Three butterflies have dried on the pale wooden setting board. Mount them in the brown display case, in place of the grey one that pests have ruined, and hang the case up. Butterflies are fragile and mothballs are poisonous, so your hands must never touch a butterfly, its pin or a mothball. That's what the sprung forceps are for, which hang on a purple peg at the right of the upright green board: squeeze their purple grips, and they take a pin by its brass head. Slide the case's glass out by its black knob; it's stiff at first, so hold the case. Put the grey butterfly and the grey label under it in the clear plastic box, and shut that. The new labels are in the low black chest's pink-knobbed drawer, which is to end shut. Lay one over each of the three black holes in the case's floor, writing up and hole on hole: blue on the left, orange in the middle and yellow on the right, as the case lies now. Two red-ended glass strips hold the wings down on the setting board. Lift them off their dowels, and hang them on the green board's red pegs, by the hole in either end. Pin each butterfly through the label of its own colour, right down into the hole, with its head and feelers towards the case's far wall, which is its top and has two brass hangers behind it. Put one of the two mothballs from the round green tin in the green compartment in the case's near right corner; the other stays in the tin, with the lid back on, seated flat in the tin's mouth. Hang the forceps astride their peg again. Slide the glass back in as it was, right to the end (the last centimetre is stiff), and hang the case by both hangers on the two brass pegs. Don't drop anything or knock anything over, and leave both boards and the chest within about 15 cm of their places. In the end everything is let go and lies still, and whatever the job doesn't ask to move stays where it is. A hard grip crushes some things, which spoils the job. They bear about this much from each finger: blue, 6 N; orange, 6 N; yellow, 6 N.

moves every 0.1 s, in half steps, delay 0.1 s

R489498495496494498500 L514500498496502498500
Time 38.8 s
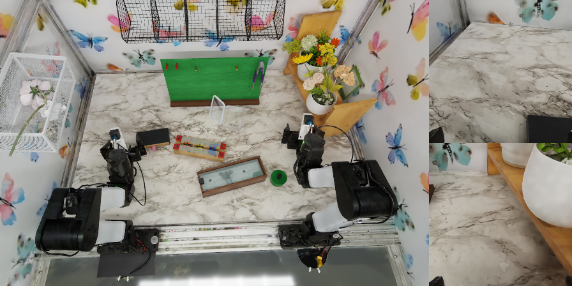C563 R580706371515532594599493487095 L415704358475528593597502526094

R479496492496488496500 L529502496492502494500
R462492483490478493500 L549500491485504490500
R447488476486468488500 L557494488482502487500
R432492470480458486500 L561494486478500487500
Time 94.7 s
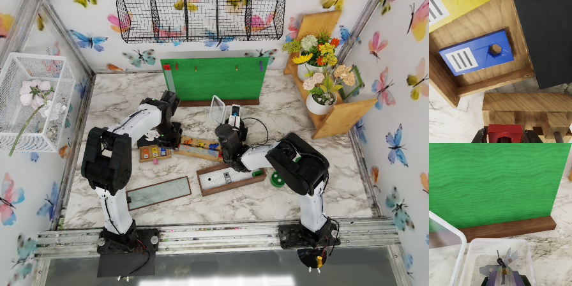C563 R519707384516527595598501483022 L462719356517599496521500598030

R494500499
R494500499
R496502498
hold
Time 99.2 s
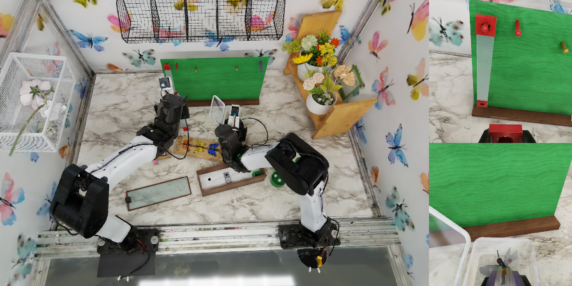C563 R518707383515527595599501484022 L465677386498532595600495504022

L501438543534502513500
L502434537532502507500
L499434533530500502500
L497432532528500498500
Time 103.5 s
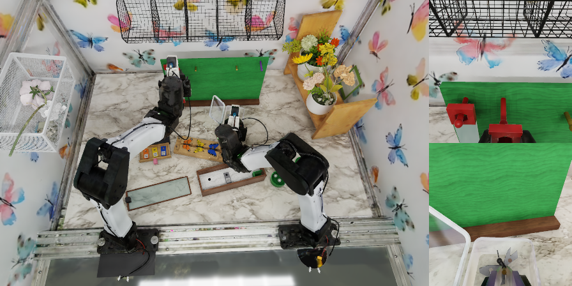C563 R518707383515527595599501484022 L466669406498517599600501502022

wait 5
L499498502
L500496504
L499498506
L499500506
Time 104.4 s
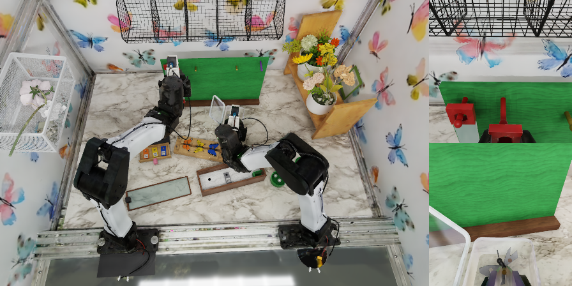C563 R518707383515527595599501484022 L466668406498516599600500502022

L497506510
L496508512
L497508514
L497506514
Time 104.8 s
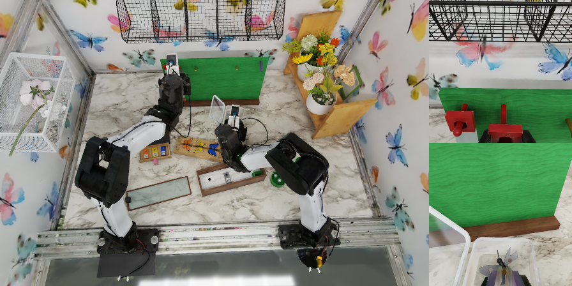C563 R518707383515527595599501484022 L466668407498516599600500502022

L497506519
L497508519
L497508519
L497510519
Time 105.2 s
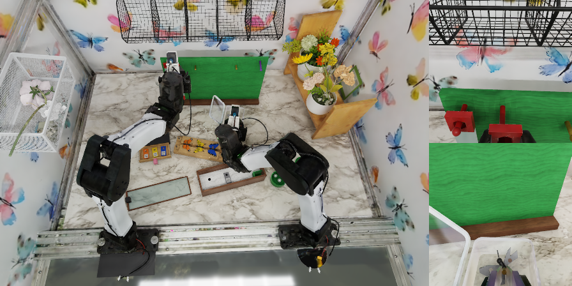C563 R518707383515527595599501484022 L466667409497516599600500503022

L499512515
L499512511
L499514506
L497514505
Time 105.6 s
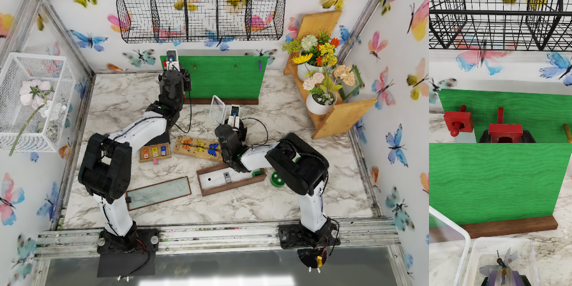C563 R518707383515527595599501484022 L466667411497516599600500503022

L497514505
L497514505
L498514504
L498510504
L496506503
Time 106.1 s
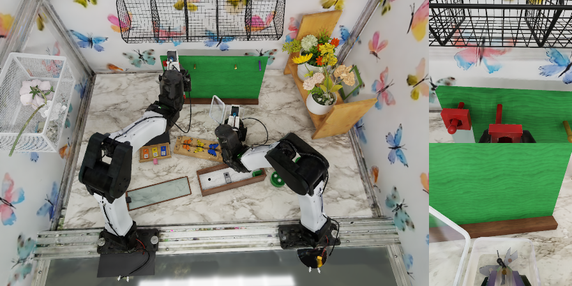C563 R518707383515527595599501484022 L466668411498517599600500502022

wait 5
L496498498
L496500496
L496500496
L493502492
L491502491
L489502490
L489502490
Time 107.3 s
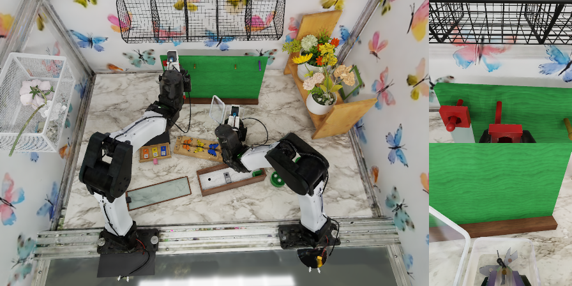C563 R518707383515527595599501484022 L466669411499517598600500501022

L490500488
L500498487
L504496487
L504494487
